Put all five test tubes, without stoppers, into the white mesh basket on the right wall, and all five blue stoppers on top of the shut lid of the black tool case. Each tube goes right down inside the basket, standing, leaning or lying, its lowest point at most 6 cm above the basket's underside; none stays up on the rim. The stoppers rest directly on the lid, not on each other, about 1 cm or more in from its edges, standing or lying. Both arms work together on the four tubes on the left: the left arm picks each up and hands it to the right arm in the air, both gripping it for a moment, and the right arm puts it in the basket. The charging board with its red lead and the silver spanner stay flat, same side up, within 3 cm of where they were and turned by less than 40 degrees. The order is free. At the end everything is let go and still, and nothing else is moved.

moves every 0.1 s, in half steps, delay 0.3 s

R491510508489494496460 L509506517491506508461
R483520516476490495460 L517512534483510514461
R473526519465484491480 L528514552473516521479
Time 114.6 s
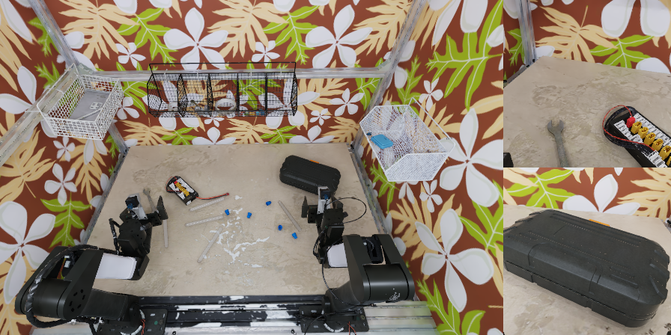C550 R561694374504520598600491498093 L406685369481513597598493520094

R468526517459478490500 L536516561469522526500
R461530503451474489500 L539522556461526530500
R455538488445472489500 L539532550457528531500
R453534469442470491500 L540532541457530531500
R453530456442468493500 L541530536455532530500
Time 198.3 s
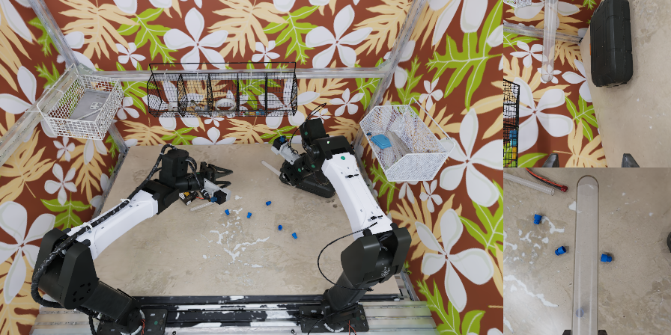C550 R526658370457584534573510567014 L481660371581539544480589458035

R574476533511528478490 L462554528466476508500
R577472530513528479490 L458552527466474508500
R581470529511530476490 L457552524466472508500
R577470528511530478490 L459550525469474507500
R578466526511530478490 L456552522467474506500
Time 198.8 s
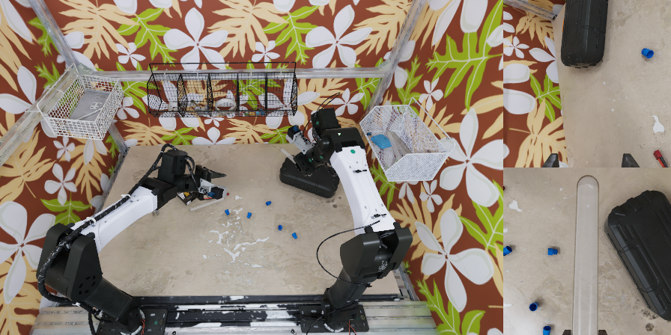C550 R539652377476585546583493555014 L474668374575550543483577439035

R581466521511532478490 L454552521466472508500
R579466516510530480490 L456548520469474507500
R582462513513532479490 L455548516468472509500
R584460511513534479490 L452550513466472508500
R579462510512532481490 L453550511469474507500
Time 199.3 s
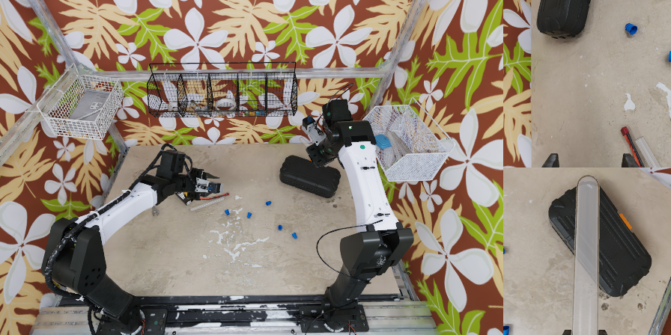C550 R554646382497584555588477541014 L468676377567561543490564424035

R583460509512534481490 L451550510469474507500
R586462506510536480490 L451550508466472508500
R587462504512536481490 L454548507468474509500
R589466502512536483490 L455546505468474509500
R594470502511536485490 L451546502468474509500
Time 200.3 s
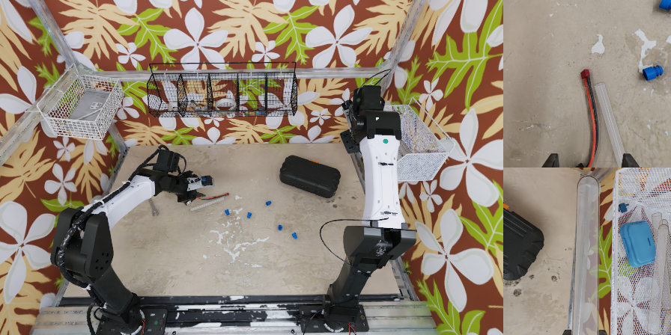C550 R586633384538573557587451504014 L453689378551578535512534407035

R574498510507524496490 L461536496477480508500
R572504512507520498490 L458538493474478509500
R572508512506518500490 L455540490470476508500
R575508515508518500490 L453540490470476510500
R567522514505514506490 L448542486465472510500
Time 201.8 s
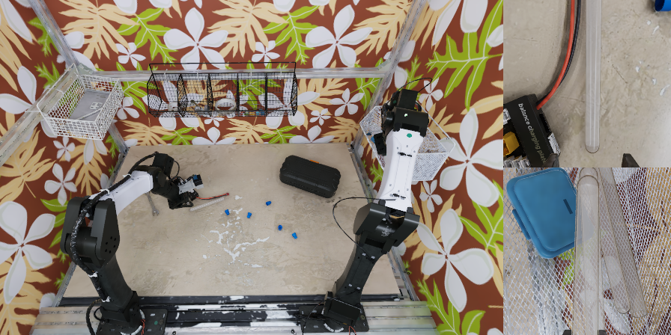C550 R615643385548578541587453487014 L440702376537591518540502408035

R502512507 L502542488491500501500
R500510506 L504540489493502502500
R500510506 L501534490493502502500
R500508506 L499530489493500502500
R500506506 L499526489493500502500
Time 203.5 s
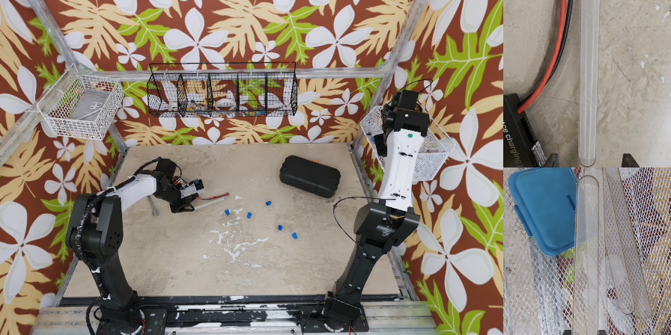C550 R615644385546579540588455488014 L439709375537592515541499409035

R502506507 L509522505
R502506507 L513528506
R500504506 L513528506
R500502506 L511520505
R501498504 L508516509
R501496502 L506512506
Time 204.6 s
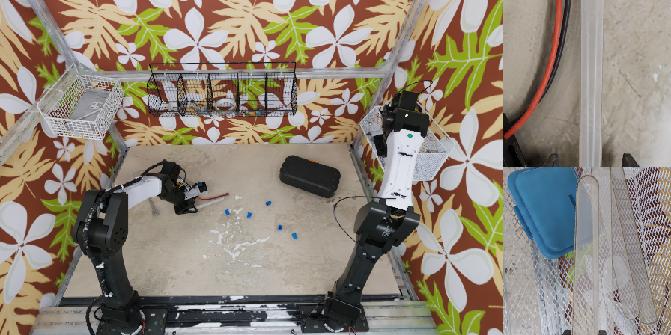C550 R615646385545580540589455488014 L442715376537592515540499408035

R500494500
R500492500
R500492500
R500490500
R500492500
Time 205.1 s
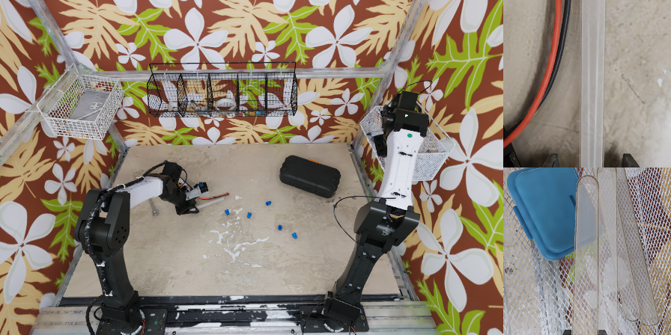C550 R615646386545580540589456488014 L442716377537592515540499408035

R500492500
R500492500
R500492500
R500492500
R500492500
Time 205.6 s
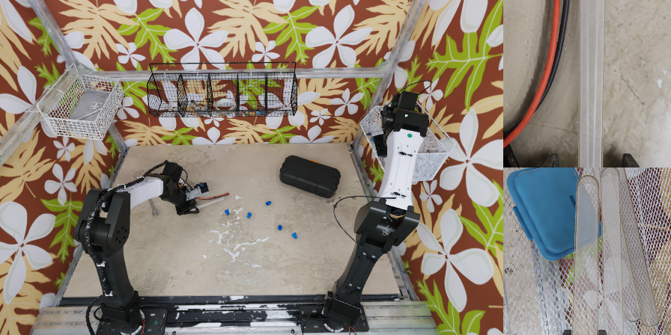C550 R615646386545580540589456488014 L442716377537592515540499408035

R500492500
R500492500502502501514 L500500500498500499465
R500492500502502501513 L500500500500500500465
R498492499502502501511 L501500498498500499486
R497496495 L501500498498500499488
R497496495 L500500500498500499488
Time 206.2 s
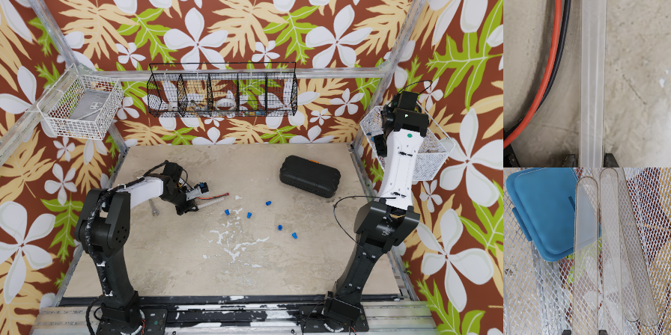C550 R615646386545579541589456487020 L442716377536592515540499408014

R497496495 L500500500498500499488
R497496495
R497496495
R490468497507500492500 L502462501
R482442499514500483500 L504426501500500500490
R449422497519494481500 L520396508511510497490
R416404493522488477500 L535376515525520493490
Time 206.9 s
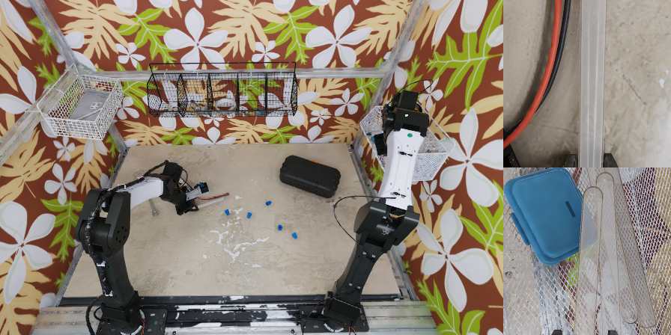C550 R615646386546579541589456486026 L442716377536592515540499408013

R398406485520484483500 L544386514534526492490
R402420478516484488500 L548402515538528491490
R420444475511486493500 L548422515536528490490
R422470476502486499528 L549430519537528488490
R417482477501482502528 L550430520539528489490
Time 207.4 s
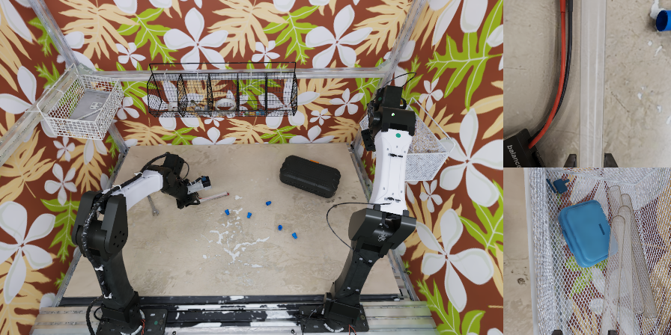C550 R603637388547573550586451491026 L446705378538591517534504406013

R415486472499480504514 L549428519541528488490
R412492467497476510500 L552422516544530486490
R408490465498474514500 L554420515546530487490
R420494469498476514500 L550422513541528488490
R416502468497472518500 L555418513544530486490
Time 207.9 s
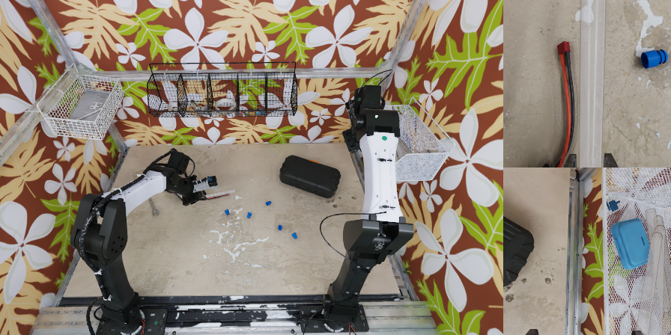C550 R587635387539573556587451502053 L454700380543587525519518403013

R412508467494470521500 L557414511546532485490
R426504469494474519500 L548420508542526486490
R420502467495472522500 L551414505544528486490
R416506462493470523500 L553410504548530486490
R428502463494474519500 L547416504542526486490
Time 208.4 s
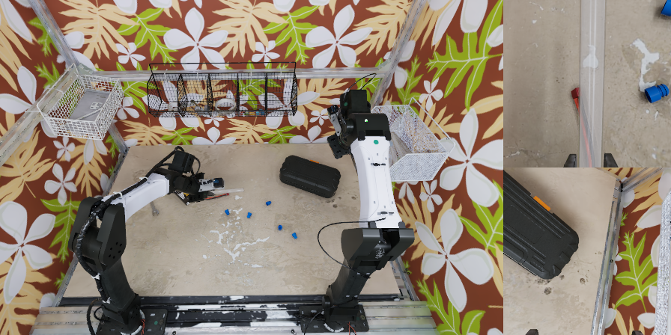C550 R572638384523579557590461518053 L463695381551580532505534406013

R421498459494472521500 L551412499545528484490
R417502456493470523500 L553406497548530486490
R427500457492474519500 L543412496544526486490
R423500451492470520500 L548404494546526485490
R418498446491468522500 L549400490549528484490
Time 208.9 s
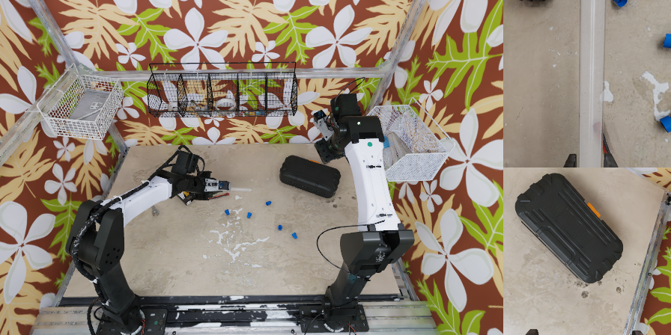C550 R559642382504583555591474533053 L471689381559572537493550414013

R430496447492472520500 L543408490544524486490
R426494442491470522500 L546404487546526485490
R421494438490468524500 L546398485551528484490
R430496443492472520500 L538406485545524484490
R426494435491470522500 L542400479547526483490
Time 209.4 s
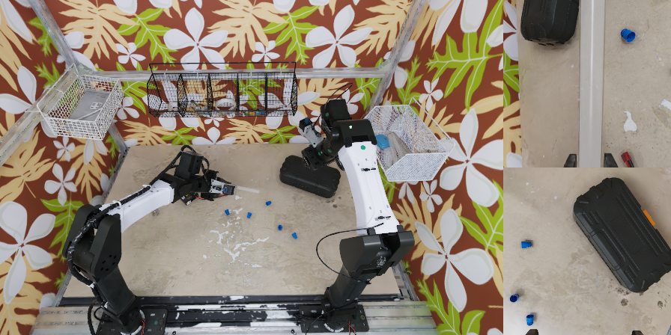C550 R546646377486586549588488547053 L479682379567562541484565426013

R423492430490468526500 L545394476551526482490
R436490436491472522500 L538402478545522484490
R431486431490470524500 L539396474547524483490
R427488425490468526500 L539392470551526482490
R438488431491472522500 L531402474547522483490
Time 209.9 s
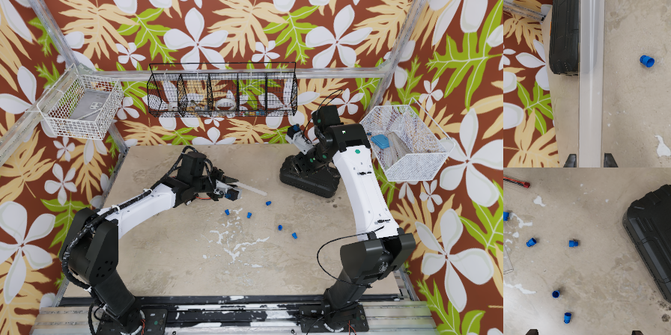C550 R534648369468586539581503559053 L486675377575552542478579442013

R433500438491474522500 L525398468543520482490
R429512447492476520500 L518392468541518481490
R429516453492478519500 L512396468539516483490
R436516470499484516500 L510408474532512483490
R448512484504490514500 L504428480525510487490
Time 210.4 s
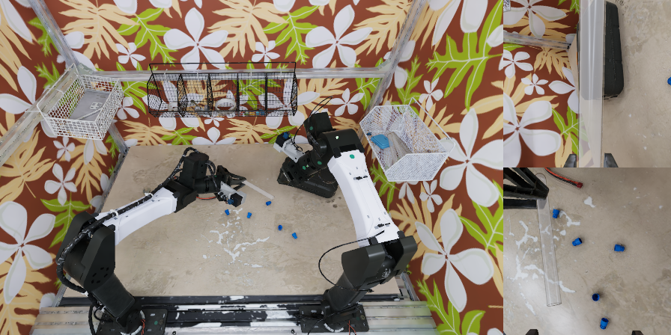C550 R523650361453584528571517569053 L492667373582541541476588460013

R457512491505494512500 L500442487520506489490
R469496493507496511500 L499448489517506491490
R475490494508496509500 L497458495512502493490
R477490493506496506500 L496466499508500494490
R476492490506496506500 L495472503507500496490
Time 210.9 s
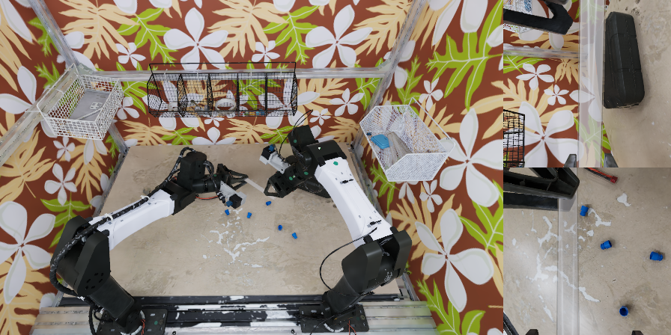C550 R514659358447582519565525572053 L494661371585534540477592469013

R478494489505496506500 L494478505506498495490
R485494489505498506500 L494480506503498497490
R485492489505498504500 L494478506505498497490
R485492489505496504500 L496478505505498497490
R483492488505496504500 L496476505506498495490
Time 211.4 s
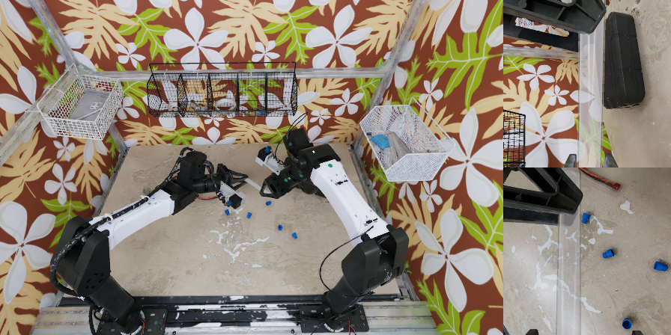C550 R511662359445581520564525573053 L494661371585534540477592469013

R488490490505496504500 L496476507506498495490
R491488489 L496476507506498495490
R493486488 L496476507506498495490
R494484486 L496476507506498495490
R494486486 L496476507506498495490
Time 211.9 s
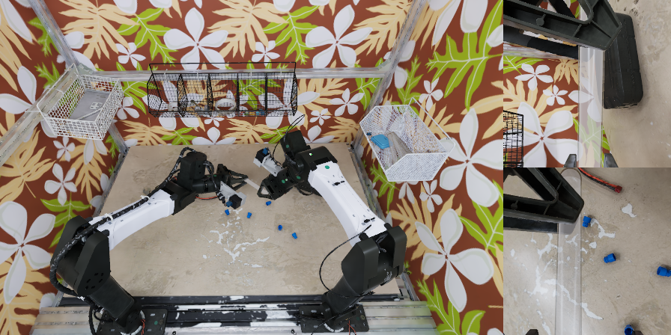C550 R509663360445581521564525573053 L494662371585535540477592469013

R494486486 L498476506506498495490
R495486484 L499476504506500495490
R495486484 L501476502506500495490
R495486484 L499476504506500495490
R495484484 L499476502506500495490
R495484484 L499476502506500495490
R496486486 L501476502506500495490
R496486486 L499476502506500495490
R496488486 L499476504506500495490
R496488486 L499476504506500495490
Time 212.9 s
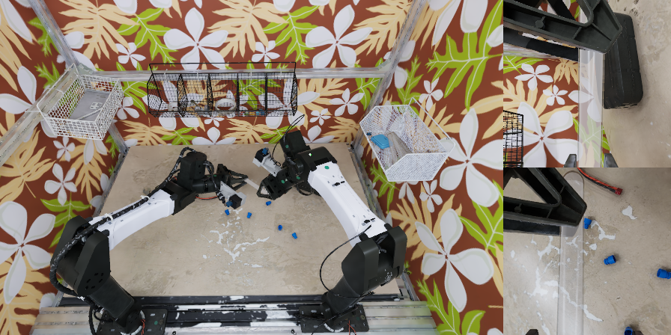C550 R508663360444580521563525573053 L494662371585535540477592469013

R498488487 L499476502506500495490
R497486489 L501476502506500495490
R497486489 L499476504506500495490
R497486489 L499476504506500495490
R497486489 L501476502506500495490
R497486489 L501476502506500495490
R497488489 L499476502506500495490
R499492491 L499476504506500495490
R500496494 L501476502506500495490
R499502496 L501476502506500495490
R499502496 L499476502506500495490
R499502496 L499476504506500495490
R499502496 L499476504506500495490
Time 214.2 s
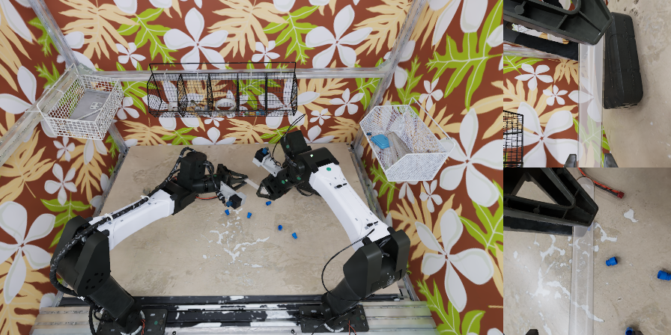C550 R508661359443579522563524574053 L494662371585535540477592469013

R499502496 L499476502506500495490
R499502496 L501476502506500495490
R499502496 L499476504506500495490
R499502496 L499476502506500495490
L499476502506500495490
L499476502506500495490
L499476504506500495490
L499476504506500495490
R496504499 L501478502506500495490
R492508500 L501476502506500495490
R494506500 L501476502506500495490
R496500505 L499478502506500495490
R499496510 L499478502506500495490
R499496510 L499478502506500495490
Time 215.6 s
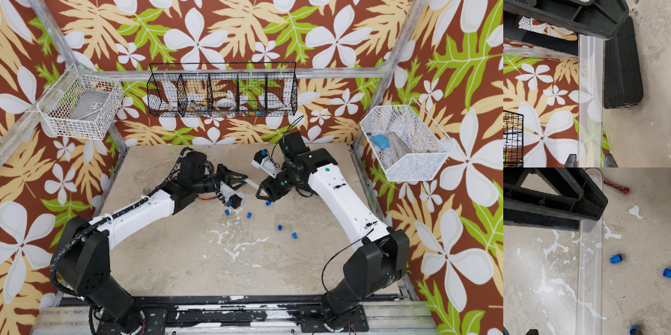C550 R507663357443580520562525574053 L494662371585535540477592469013

R499496510 L499478502506500495490
R499496510 L499478502505500497490
R499496510 L499480502
R499496510 L499480502
R500496508 L499484502
R500496506 L498486499
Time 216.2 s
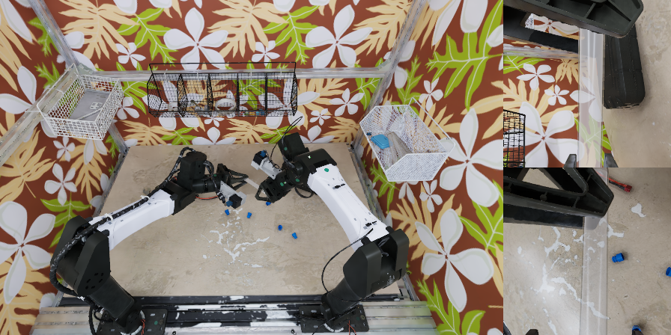C550 R507663357444580520562526574053 L494661371585534540478593469013

R501498504 L498486499
L498486499
L498486499
L498486499
L498486499
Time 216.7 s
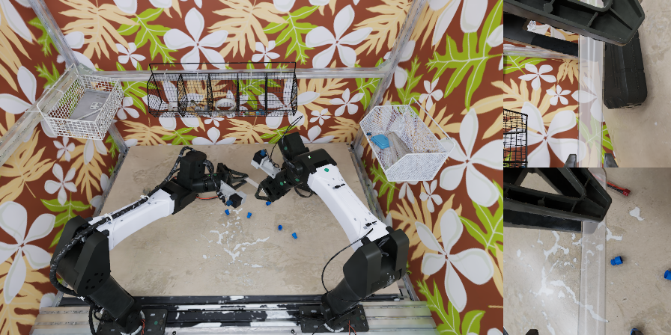C550 R507663358443580521562525574053 L494661371585533540478593470013

L498488499
L498488499
L498490499
L498490499
L498490499
L498492499
L498492499
L498494499
L498494499
L498494499
L498494499
L498494499
L498494499
L498496499
L498496499
L498496499
L499496498
R500500500500500500460 L498496499
R500500500500500500460 L498496499
R500500500500500500465 L499496498
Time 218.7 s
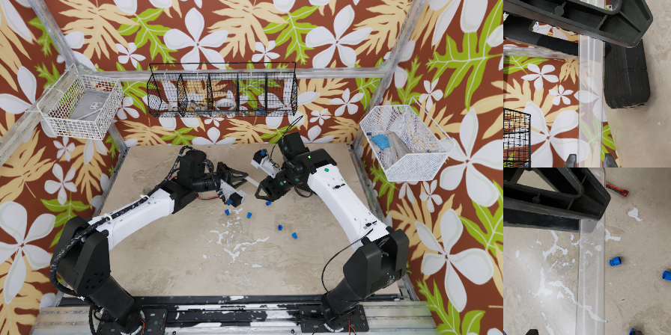C550 R507663358443580521562525574053 L494660372585533540478593470013

R497498497498500501485 L498496499
R497498497498500501486 L498496499
R497498497500500500487 L498496499
R497498497500500500487 L498496499
L498496499
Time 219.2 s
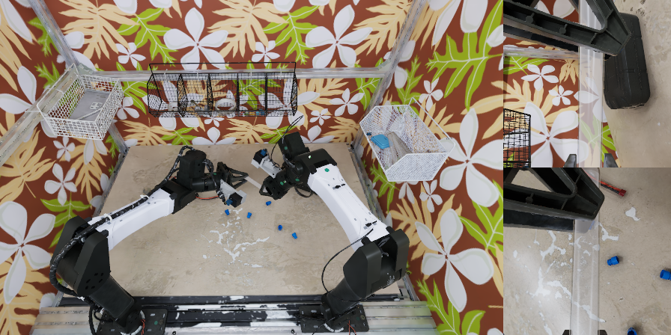C550 R507663358444580522563524574014 L494659371586533540478593471013

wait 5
L499500502501498498532
L499500502501498498532
L499500502501498498524
hold
L499506502
L500508500
R528502517501500498490 L473502492
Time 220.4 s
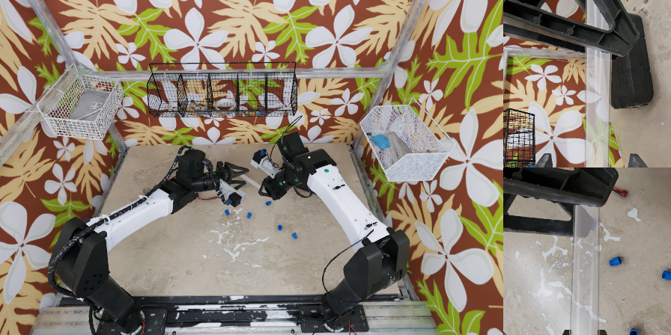C550 R507662358444580522563524574014 L494658371586532541479594472044

R555502532504502495490 L449496482
R562502536506500494490 L440492477
R560500542512500489490 L432494481497498503500
R550504542514500483490 L431506487494496505500
R550506549517502478490 L423520491490494505500
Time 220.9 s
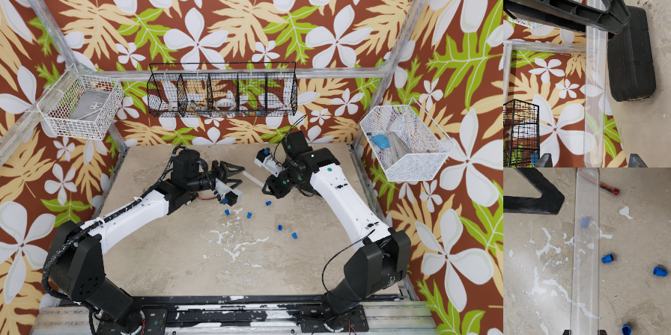C550 R511662360445580524565522573014 L489656372585530544481594472044

R555506552519506472490 L419528498490490505500
R560506556521508471490 L418526500490488505500
R561502561524508470490 L422526503490486505500
R563498561524510470490 L420524501491486503500
R564492564526512468490 L419526498491486503500
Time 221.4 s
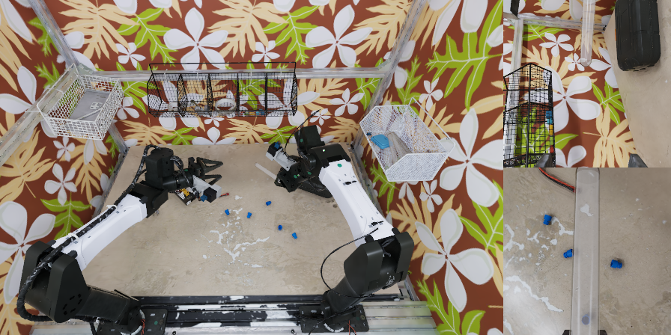C550 R521661367454582534568509572014 L472651373580528553485595473044

R566490564525512468490 L420528496491486503500
R569486561525512468490 L421526492491486503500
R572484560525514468490 L421528490489484503500
R572482558523514467490 L423528487489484503500
R573478556523516467490 L421530484489484501500
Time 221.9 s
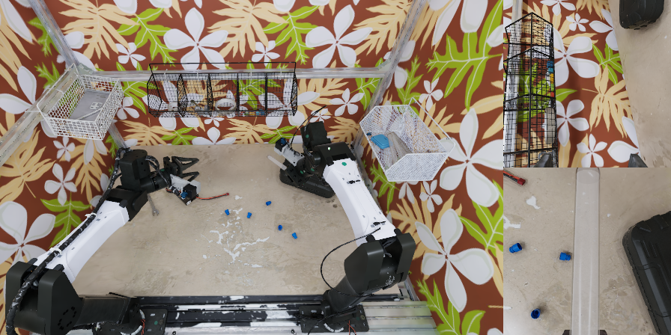C550 R532659375470583547573487568014 L454650375571528565489595471044

R577472555523516465490 L422532480489484501500
R574476552521516467490 L429534480489486501500
R583472551521518465490 L447536473487490500500
R589466550522520461490 L461540469485494500500
R576470544519518466490 L478542470484500499500
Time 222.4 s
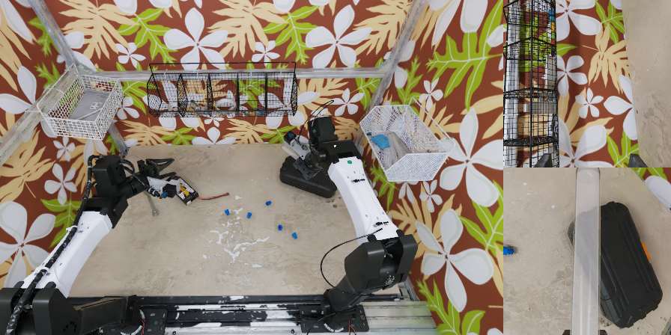C550 R544655382489580559574466559014 L435649375558528576495595469044

R579464541519520466490 L492534485488502498500
R584458538519522464490 L502526499490504499500
R577464536516522467490 L507526504492504500500
R582460532517524465490 L508526502492504500500
R585454528517526464490 L508526502492504500500
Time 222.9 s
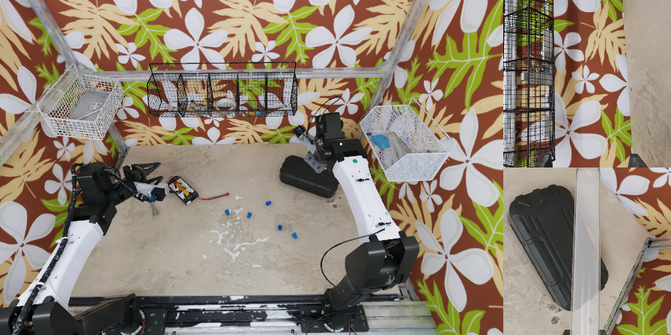C550 R556649387510573568571447547014 L426650371552529580497595468044

R578460526514524469490 L508526502492504500500
R585454524514526469490 L507526504492504500500
R590450521514528469490 L507526504492504500500
R586456518511526470490 L505524504492504500500
R593458518509528471490 L506520502494504500500
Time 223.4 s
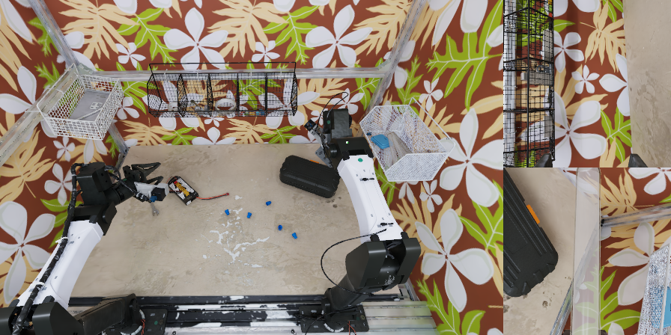C550 R569643389531564571565432533014 L426650371552529580497595468044

R597460519508528475490 L506520502494504500500
R603462519505530476490 L506520500494504500500
R579472516504522480490 L506520502494504500500
R579480516502520486490 L506520500494504500500
R585486516499518489490 L506520502494504500500
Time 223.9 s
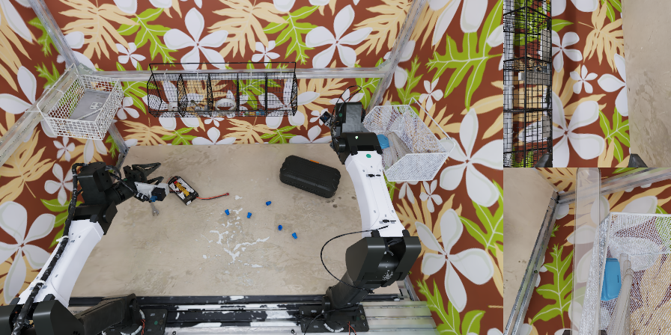C550 R585635391550554568558421520014 L426651372552530580497594467044

R601486518499522491490 L506520500494504500500
R581496515498518493490 L506520502494504500500
R576506513495514496490 L506520502494504500500
R581512508492512498490 L506520502494504500500
R593510512494514500490 L506520500494504500500
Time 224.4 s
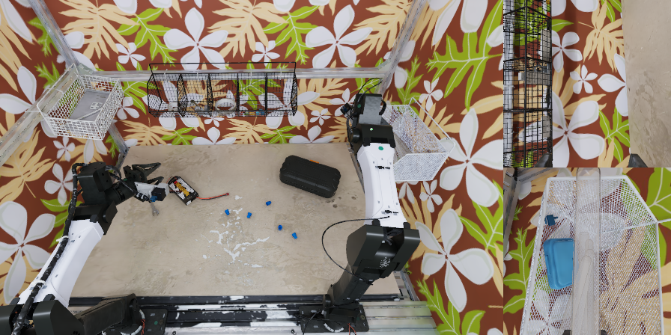C550 R601630393561550562556418511014 L426651372552530580497594467044

R577514509494512500490 L506520500494504500500
R571524507493508502490 L506516500494504500500
R570532505491506503490 L504516499494504500500
R572530505493506504490 L504516499494504500500
R565538505493506504490 L504514499496504499500
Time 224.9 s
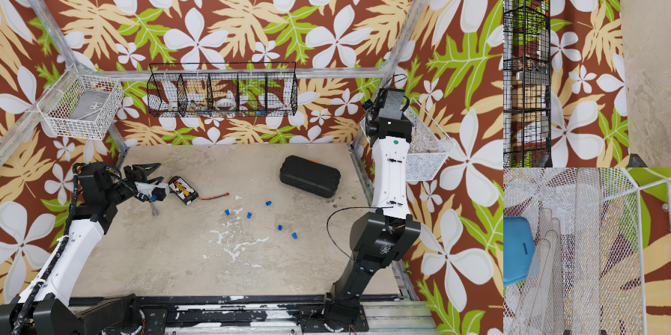C550 R616629393567550554556417506014 L426651372552530580497594467044

R546546506492504506490 L507514498496504499500
R533548508492500506490 L507512498496504499500
R524542510494500505490 L507514498496504499500
R522546509493500504490 L505514497
R522544511495500503490 L505514497
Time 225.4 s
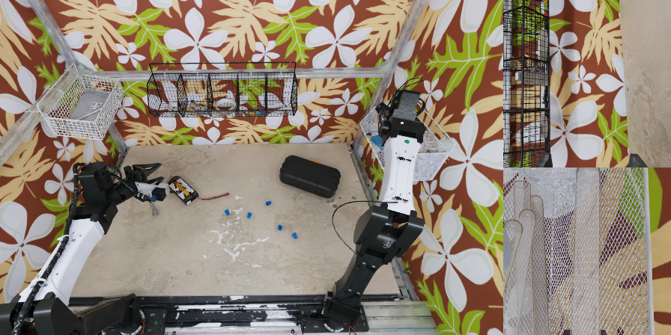C550 R626633392568553551559419506014 L426651372552530580497594466044

R521540513 L507514498496504499500
R522536511 L507514498496504499500
R520528510500500500490 L507514498496504499500
R520522510 L505514497
R519516508500500500490 L505514497
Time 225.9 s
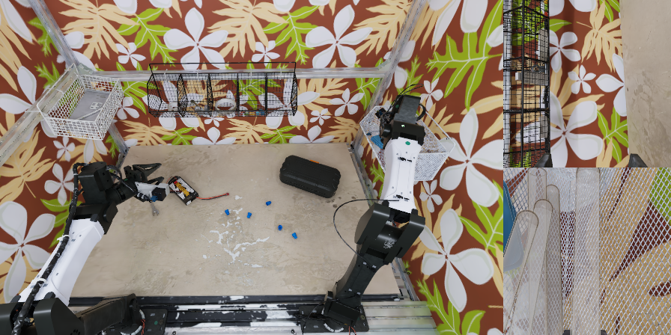C550 R628639391566557549561422509014 L426651372552530580497594466044

R517512507 L504512499
R515508507 L504510499
R515508507 L504510499
R515508507 L504510499
R515508507 L504510499
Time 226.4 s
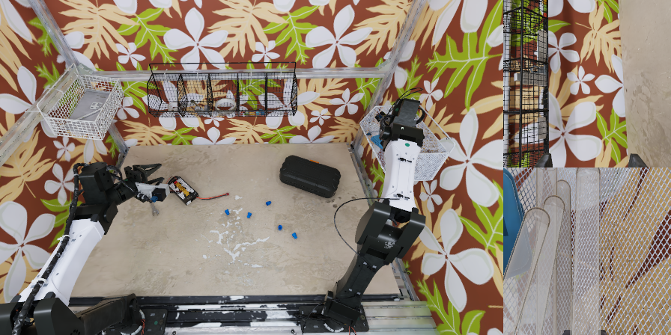C550 R628643392565559548562422510014 L426652372553530579497594466044

R515508507 L504508499
R513508506 L502506501
R508508507
R505510506
R503508505
R503506505
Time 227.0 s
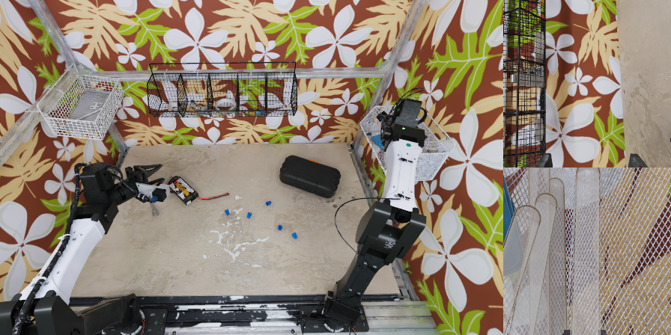C550 R630642392566558548562422509014 L427653372553531579497594465044

R503508505
R503508505
R503508505
R503508505
R503506503
R503506503
R503506503
R503506505
R503506505
R501506502
R501504502
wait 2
R501502502500500500514
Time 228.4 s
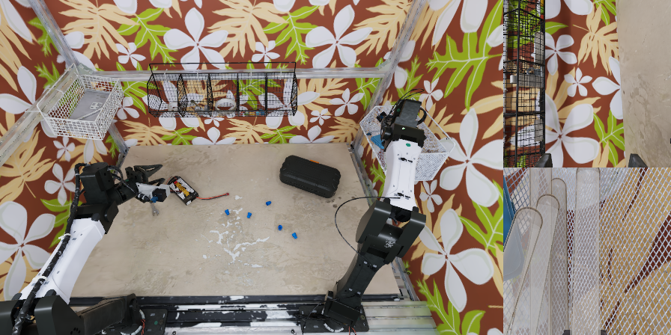C550 R630643392566558548562422510014 L427653372554531579497594465044

R501502502500500500514
R499502502500500500511
hold
hold
hold
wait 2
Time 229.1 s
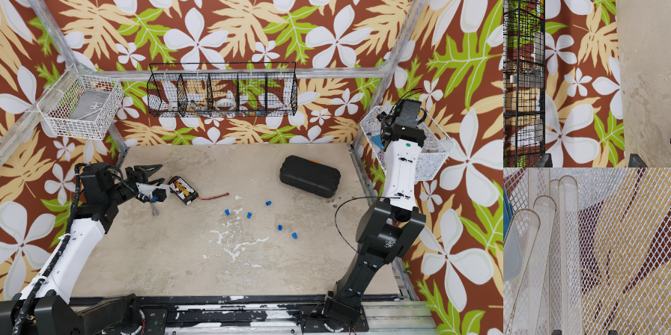C550 R630643392566558548562422510026 L427653372554531579497594465044

R489470503503500497500
R475436505505500491500
R448428505507498490500
R425438500505494491500
R409464495500492494500
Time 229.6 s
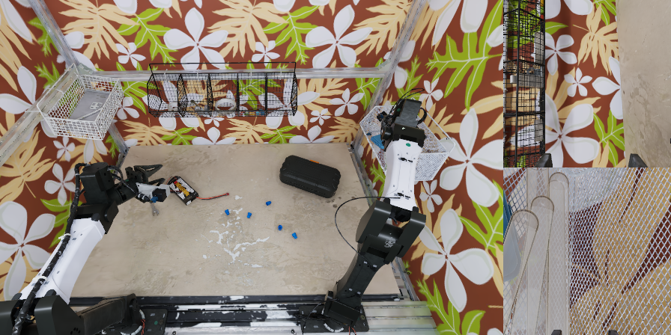C550 R630642393566557549561421509026 L427653372554531579497594465044

R407466482502492494500
R407462469504494493500
R407460467509494492500
R437460472511498493500
R441466475512498495500
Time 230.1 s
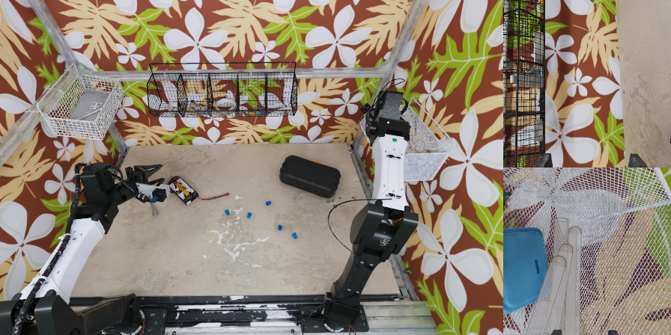C550 R616636397564554555557419513026 L427653372554531579497594465044

R436474478513498498500
R420480475515496500500
R433472479515498500500
R440472477517500505517
R438480477518500510517
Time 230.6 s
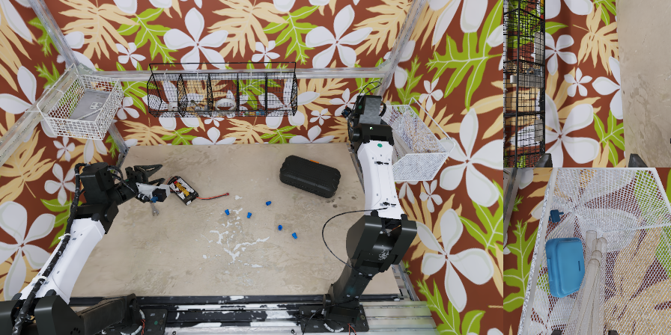C550 R600636395561553559554418517026 L427653372554531579497594465044

R422492474517498512510
R437486479516498509500
R442488478517500514500
R442494478516502517500
R425504477514500523500
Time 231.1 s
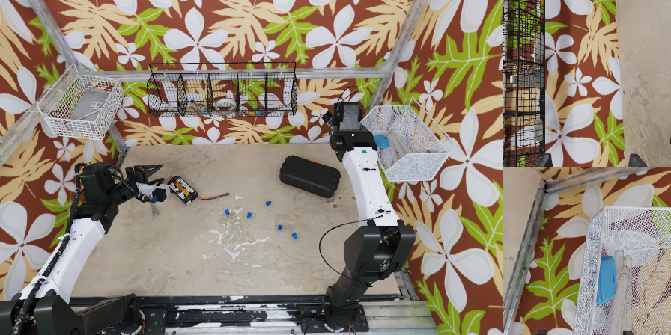C550 R585639394554553565557420518043 L427653372554531579497594465044

R441496480513502519500
R444504477512504522500
R442512472509504526500
R426522469507502531500
R444512472507502525500
